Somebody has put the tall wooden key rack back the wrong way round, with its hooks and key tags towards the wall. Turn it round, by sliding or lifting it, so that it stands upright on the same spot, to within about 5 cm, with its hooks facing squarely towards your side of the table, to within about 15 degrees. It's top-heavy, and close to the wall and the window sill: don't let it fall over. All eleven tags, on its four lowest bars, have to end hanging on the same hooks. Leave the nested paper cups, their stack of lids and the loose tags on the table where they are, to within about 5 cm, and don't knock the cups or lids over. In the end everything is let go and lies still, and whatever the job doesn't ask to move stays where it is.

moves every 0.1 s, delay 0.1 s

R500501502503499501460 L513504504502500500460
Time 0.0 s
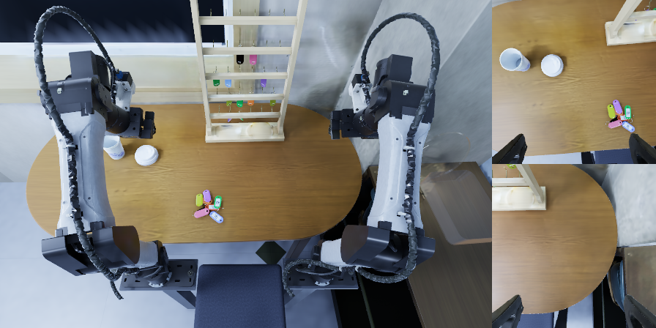C556 R569632368500587549600498503093 L434632367502587549600500497093

R501502505506497502460 L525507507504500500460
R500502507509496503476 L536511510506499500476
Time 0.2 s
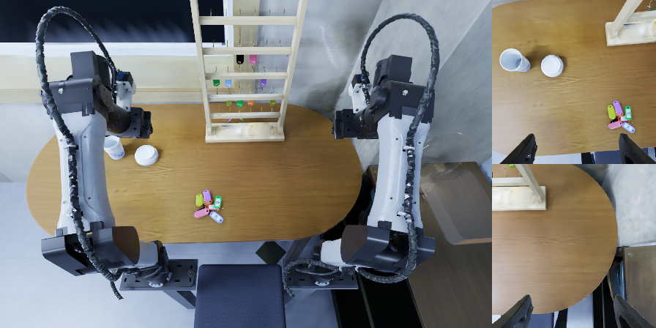C556 R569634368500587549600498503054 L437634368503587549600499495054

R500498509513495503500 L537508512508497500500
R498495511515493503500 L535506515509494500500
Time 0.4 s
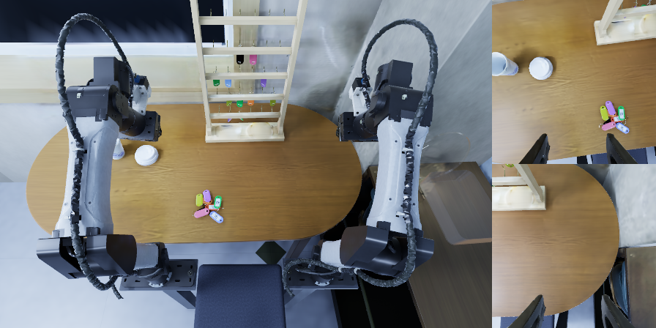C556 R570635369498586552600500504052 L445637368505586551600499492052

R497492510513494502500 L520502513508493500500
R497492511513493502500 L520503514508492500500
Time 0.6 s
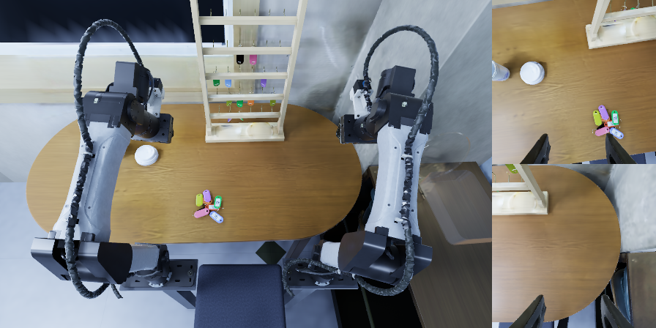C556 R570636369497584555600501505052 L450638370505585552600500491052

R497493512513493503500 L523504515509492500500
R498496511514493503500 L533506516510494500500
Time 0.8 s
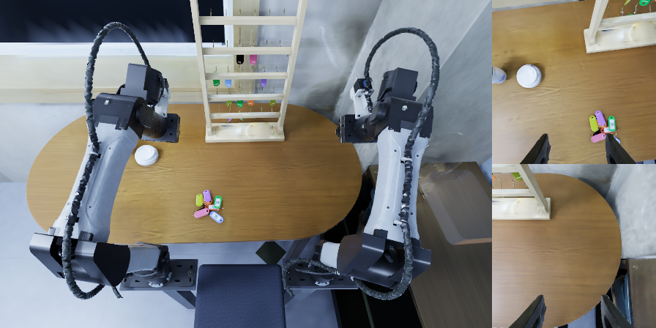C556 R570636371494580559600502508052 L455640372503583555600500493052

R497493509512494503500 L522503513509494500500
R496492510513493502500 L520502515509493500500
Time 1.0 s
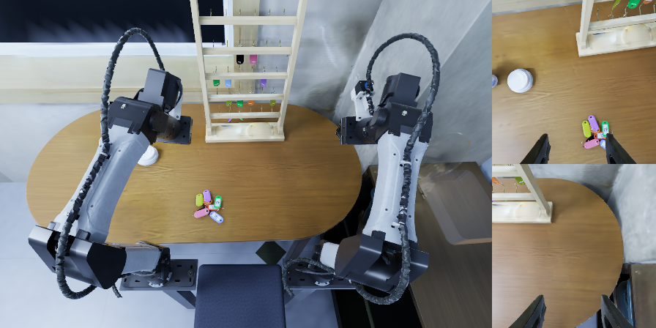C556 R570637372492578562600503509052 L462642373504582558600500492052

R497491511514493502500 L523503517510493500500
R497494511515493503500 L533507518510494500500
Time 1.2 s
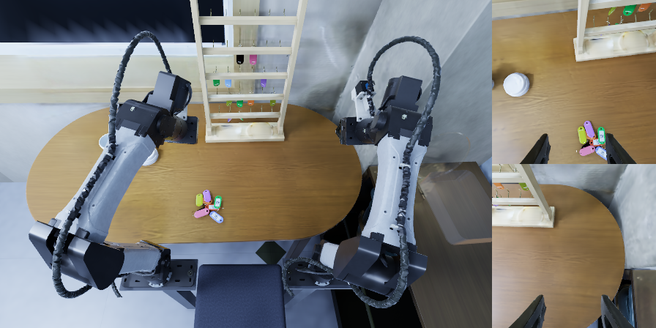C556 R570637373490575565599504511052 L465642375503579561600501494052

R497492509512494502500 L523507515507494500500
R496491510513493502500 L521507517508493500500
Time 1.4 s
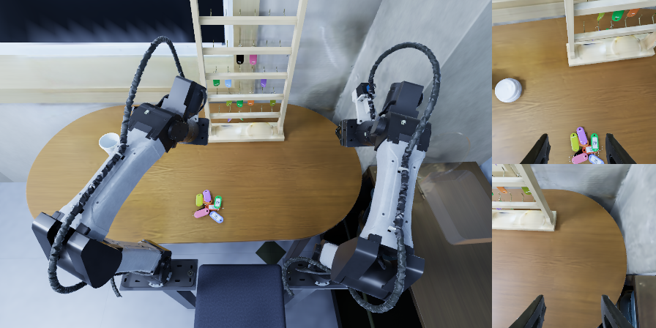C556 R571638373488573567599505512052 L471644376504578563600501493052

R497490511514492502500 L523506518510493500500
R498493510515492503500 L533509518511494500500
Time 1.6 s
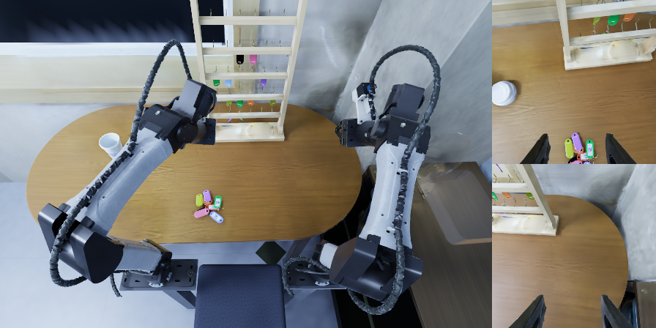C556 R571638375486570570599505515052 L474645378503576565600501495052

R497491508513494502500 L524507515508495500500
R496490509514493502500 L523506517509494500500
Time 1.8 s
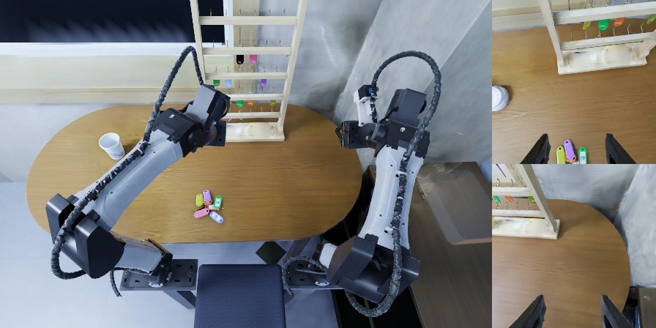C556 R571640376483566573598507517052 L483648380503573568600501494052

R495489510515493502500 L524505518510494500500
R497491510516492502500 L532508520511495500500
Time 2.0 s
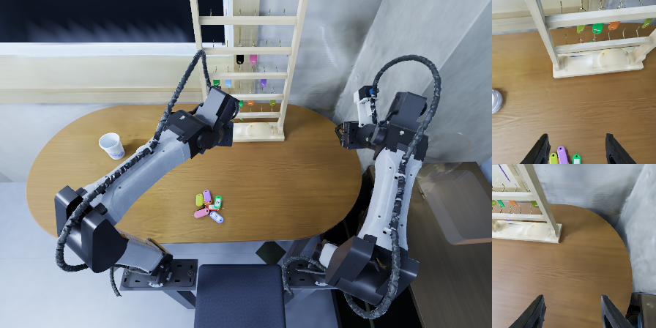C556 R571640377481562576598507519052 L486648382502570571600501496052

R497490508513493501500 L524508515508496500500
R497489509514493501500 L523507516510495500500
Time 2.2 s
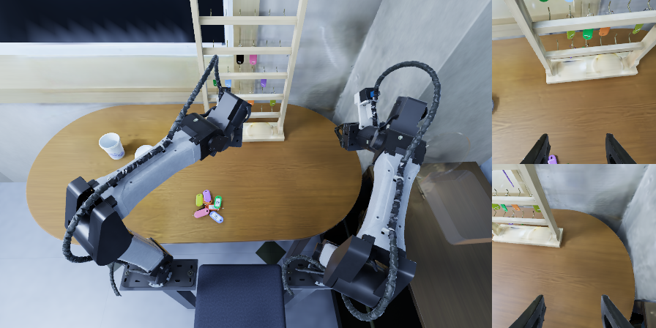C556 R571640378479559578598508520052 L491650383502569573600501495052

R496488509515493501500 L525505517511494500500
R497491509515493502500 L533508520513495500500
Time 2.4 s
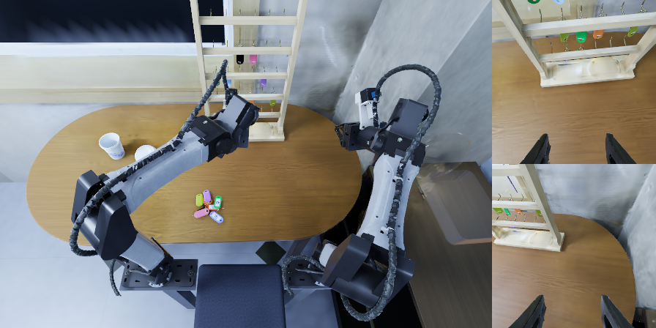C556 R571641379476554580597508523052 L496651386501565576600501497052

R497490507513494501500 L525507515509496501500
R497488507514493501500 L524504517511495500500
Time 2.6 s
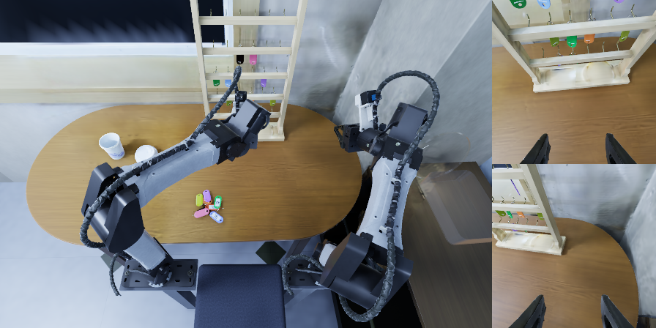C556 R572642380474551582596508525052 L502655388501563578600503496052

R497488508515493502500 L525502519513495499500
R497490508515493503500 L533504522515495499500
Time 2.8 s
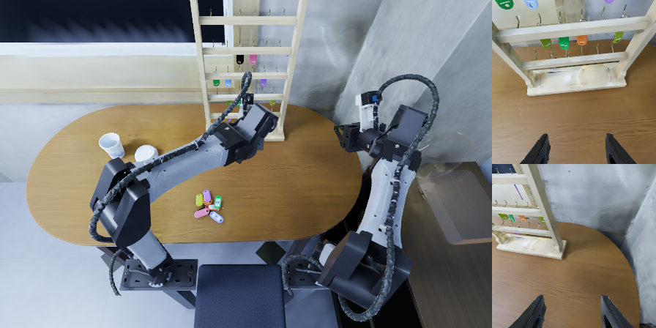C556 R572642381472547584596508528052 L505656390500559581600503498052

R497489506513494502500 L526502517512496499500
R497487506513494502500 L526499519513495499500
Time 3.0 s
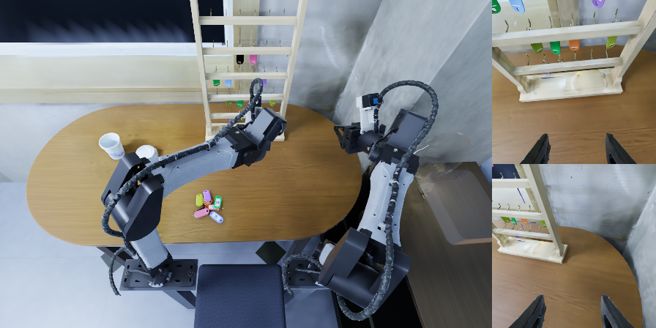C556 R572642382470542585595508530052 L511660392500556583600504497052

R497488507514494502500 L528494522515495498500
R498491508515493503500 L535497526518495498500
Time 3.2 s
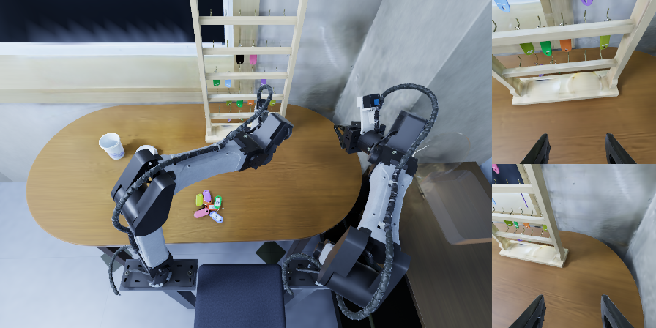C556 R572642383468538587595507532052 L515661394499552586600503499052

R497491506512494502500 L527498519514497499500
R498490506513494502500 L525497520515497499500
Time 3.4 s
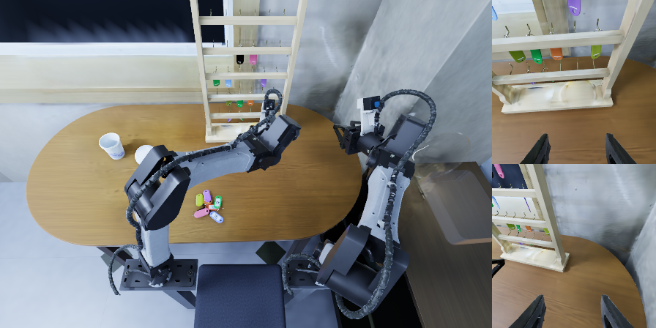C556 R572643384466533588594507534052 L521664397499547588600504500052

R498491507513494503500 L527494523518496499500
R499495508513493504500 L532496527520496499500
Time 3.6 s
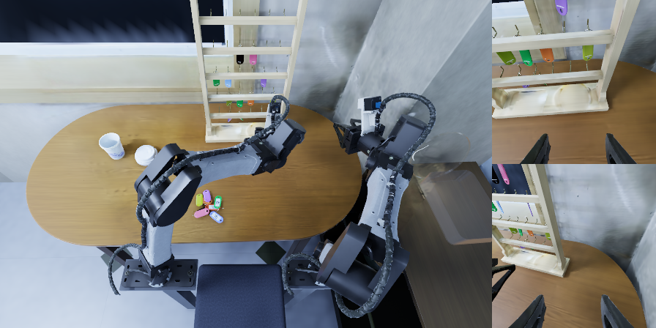C556 R571642385464528589593506536052 L524664400498541591600503501052

R499493506510495503500 L524497519516497500500
R499491506512494502500 L519495518516497499500
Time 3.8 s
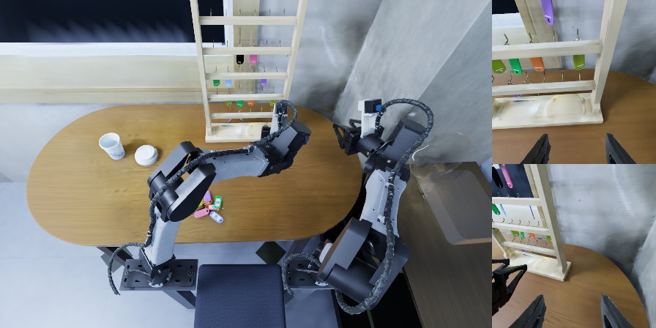C556 R572643386462525589592507538052 L528667402498536593600504501052

R499490505513494502500 L516488520517496498500
R500493505512494502500 L516491521518496498500
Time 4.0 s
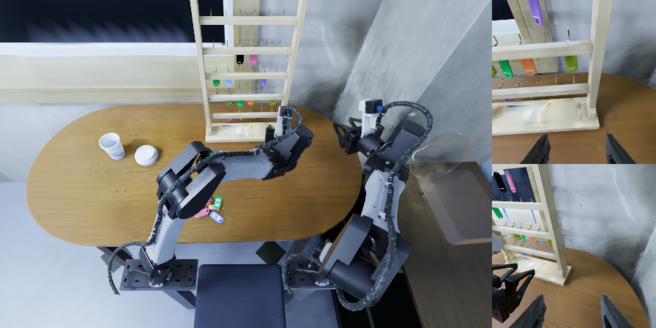C556 R572643387460519589591506540052 L531667405498528596600503502052

R500494505511495502500 L515496518516497500500
R499490503509496501500 L509494512511497500500
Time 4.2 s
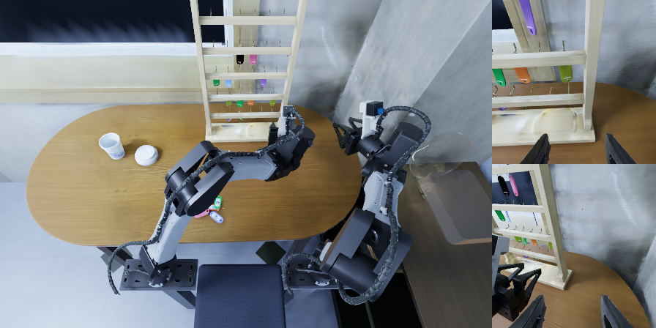C556 R572644388458516589591506542052 L534669408497522598600503503052

R498491502509496500500 L507490511511497499500
R499492502508496501500 L505487511512497498500
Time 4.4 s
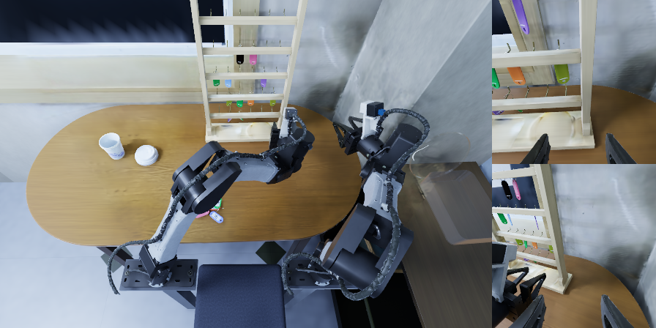C556 R572642388457512589590504543052 L535669410496518598600504503052

R500496502507496501500 L505491512512498498500
R500497502507496502500 L503498511510498500500
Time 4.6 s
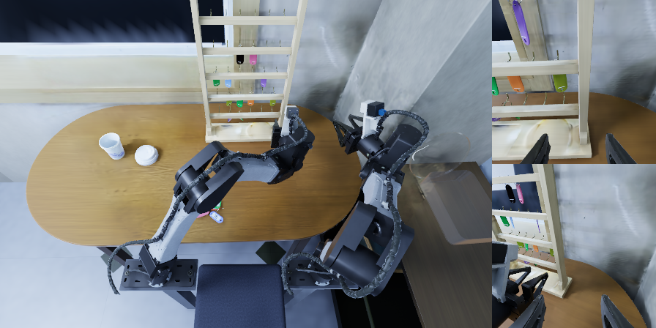C556 R572643389455509589589504545052 L536668411496512599600502504052

R500496502507497501500 L503498511510498500500
R499496502507497501500 L502496511510498500500
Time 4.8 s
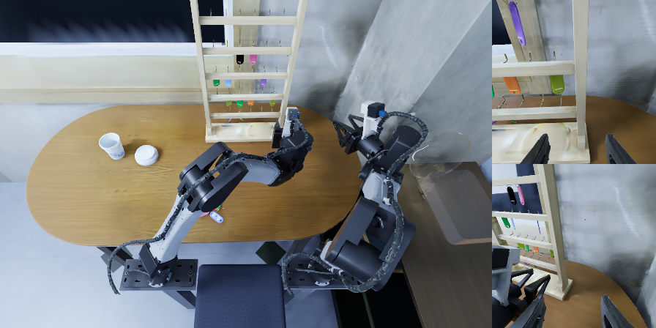C556 R572643389454507589589504545052 L537669411497510599600502503052

R500495501507497501500 L501494511509497499500
R499495500505497500500 L499494509506497499500
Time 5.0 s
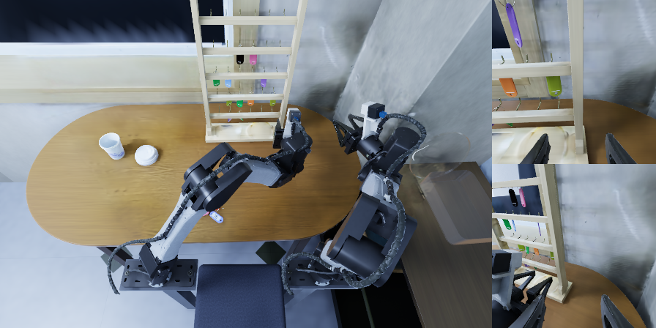C556 R572643390454505589589503546052 L538669412497506600600502503052

R499495499504498500500 L497494508504497499500
R500495499 L496495506503498500500
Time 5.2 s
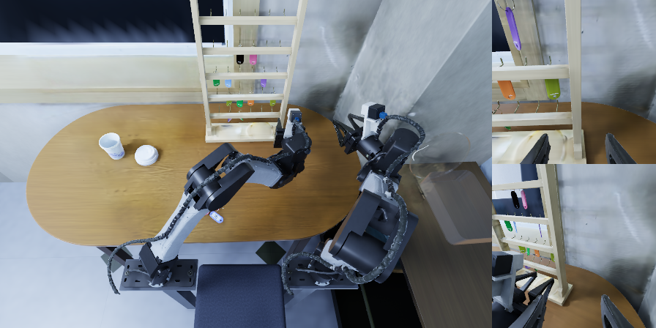C556 R572643390453502588588502547052 L538668413496503600600501504052

R500497499 L496498506
L496500505
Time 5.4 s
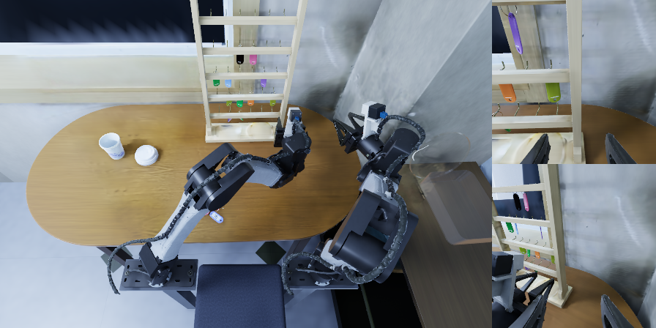C556 R572641390452501588588501548052 L538667413496501600600501504052

L497501505
R500502500 L497502504
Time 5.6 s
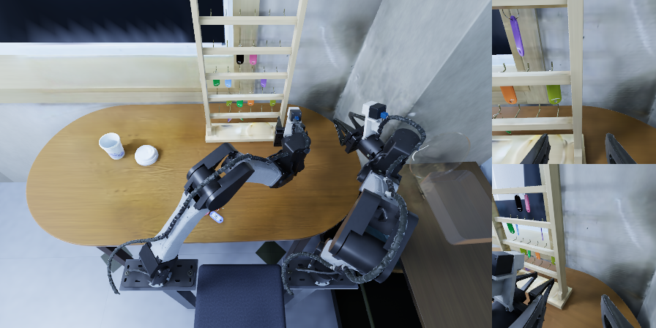C556 R572641390452501588588501548052 L538667414496501600600501504052

L499502503
hold
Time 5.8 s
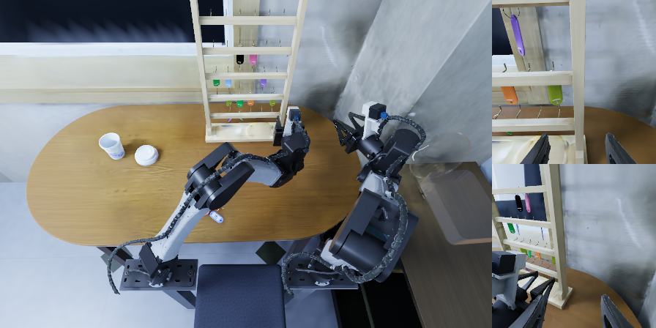C556 R572641390452501588588501548052 L537668414495501600600502505052

hold
hold
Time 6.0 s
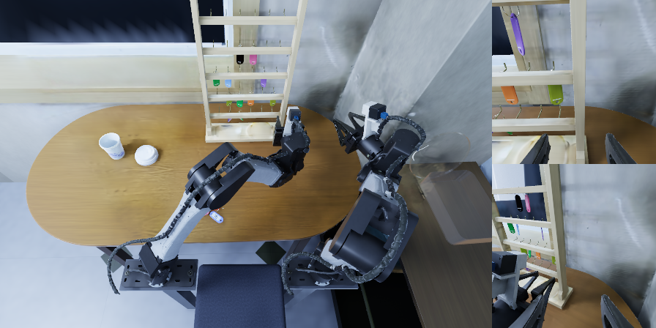C556 R572642390452501588588501548052 L537668414495501600600502505052

hold
L501503512
L502507525500499499500
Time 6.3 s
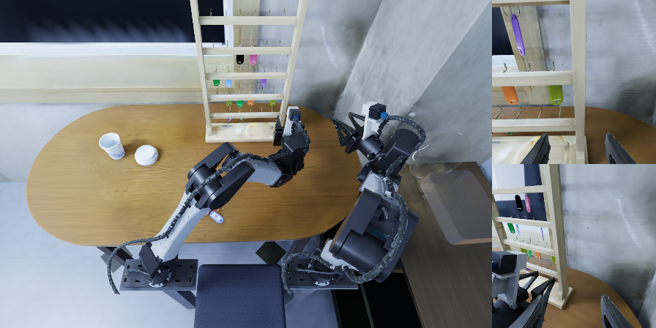C556 R572642390452501588588501548052 L538667415494500600600502506052

L502509533
L501512532
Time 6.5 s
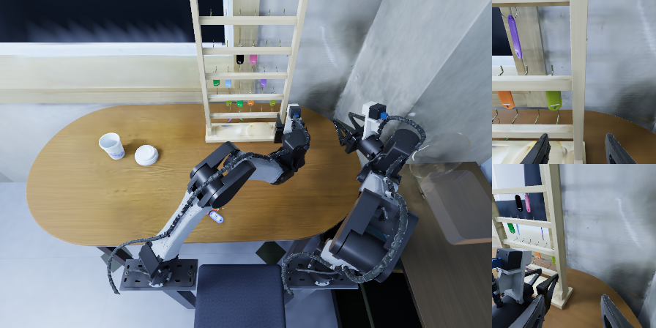C556 R572642390452501588588501548052 L538667419492499600600500508052

L503512525497502502500
L506510514497503502500
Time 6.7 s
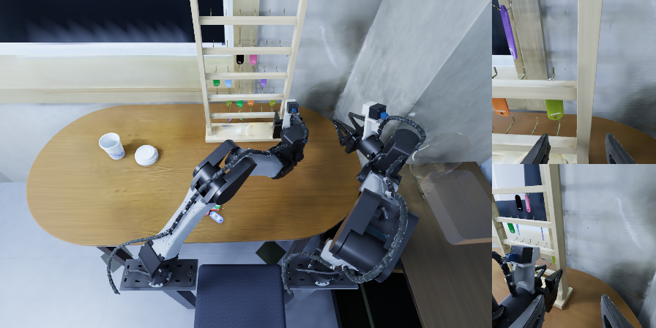C556 R572642390452501588588501548052 L536668425490499599599499510052

L507508511497504502500
L507508510497504502500
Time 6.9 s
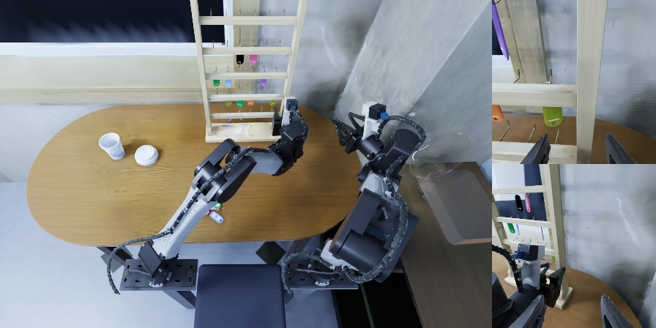C556 R572642390452501588588501548052 L536669427490499599599499510052

L506508511498504502500
L504508511498503501500
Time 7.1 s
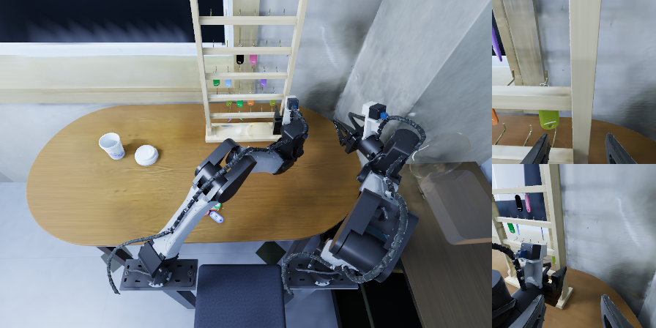C556 R572642390452501588588501548052 L537669429490499600600499510052

L504508510497503502500
L505507510497503502500
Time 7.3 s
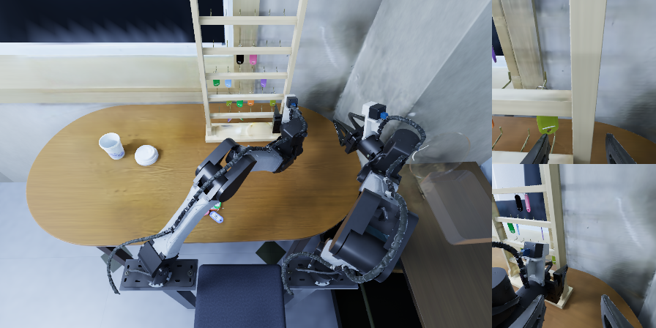C556 R572642390452501588588502548052 L536669431490499599599500510052

L505507510498503501500
L505507508498503501500
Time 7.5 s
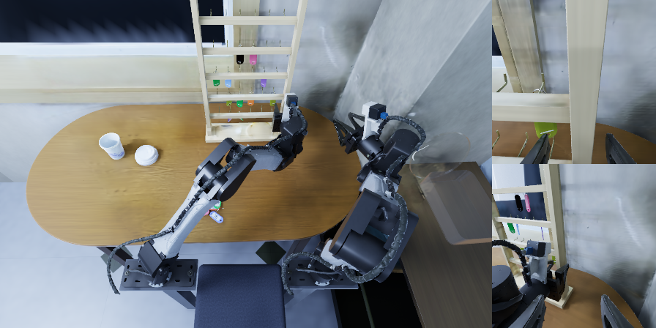C556 R572642390452501588588502548052 L537669432490499599599499510052

L504509505497503502500
L504509502497503502500
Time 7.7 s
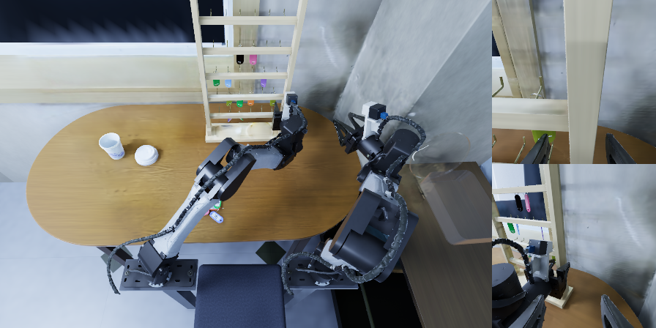C556 R572642390452501588588502548052 L536669433490499599599500510052

L505507501498504501500
L505506500498503501500
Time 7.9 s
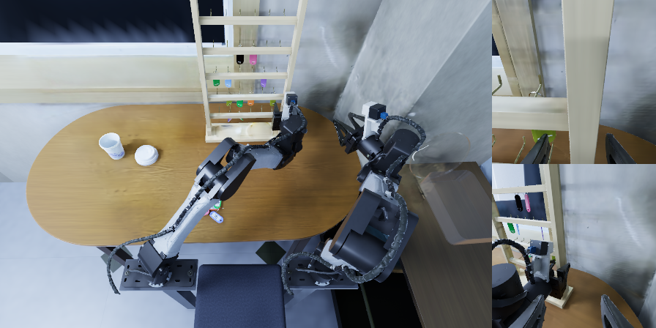C556 R572642390452501588588502548052 L536670433490499599599500510052

L505505500498503501500
L503505500498503501500
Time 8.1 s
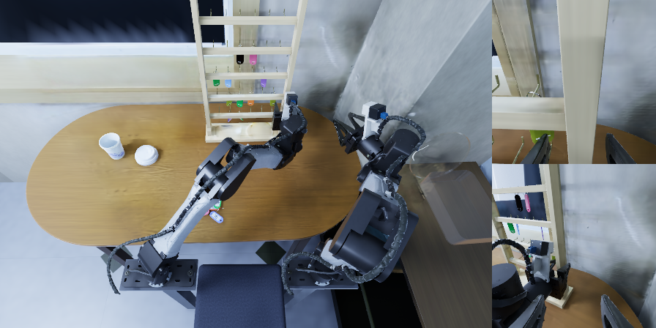C556 R572642390452501588588502548052 L537670433491500600600501509052

L503504500
L501503500
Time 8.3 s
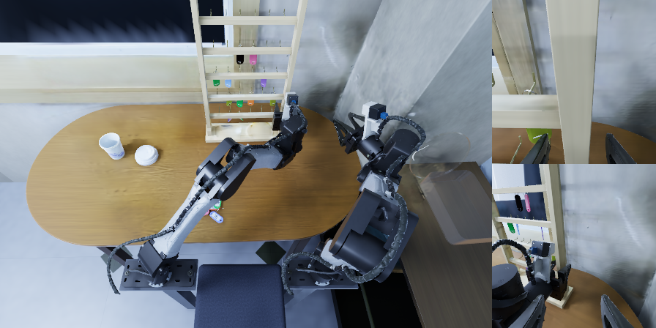C556 R572642390452501588588502548052 L538671434492501600600501508052

hold
hold
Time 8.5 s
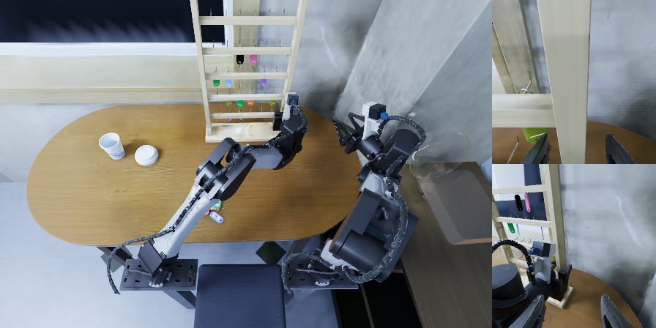C556 R572642390452501588588502548052 L538671434493501600600501507052

L498501500
hold
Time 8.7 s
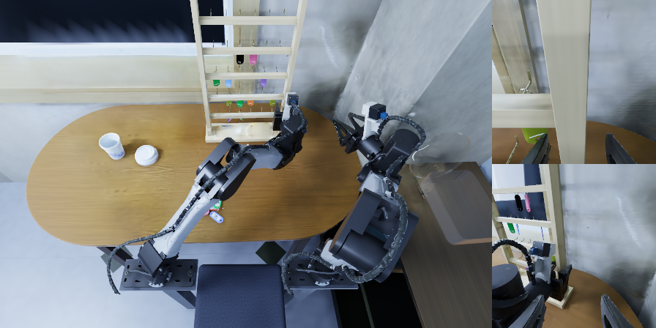C556 R572642390452501588588502548052 L538671434493501600600501507052

hold
hold
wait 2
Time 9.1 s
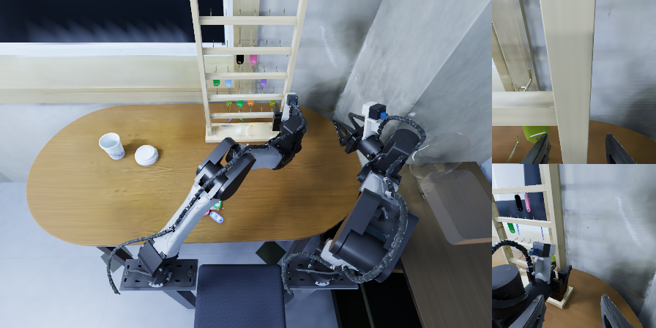C556 R572642390452501588588502548052 L538672434493501600600501507052

hold
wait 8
R498500500500499500500 L500498500500499500460
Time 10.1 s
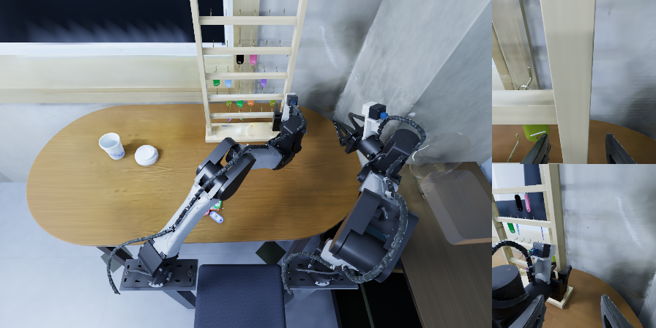C556 R572642390452501588588502548052 L538672434493501600600501507052

R495501500500498500500 L499499500500499500460
R489501500500495500500 L499498500500500500467
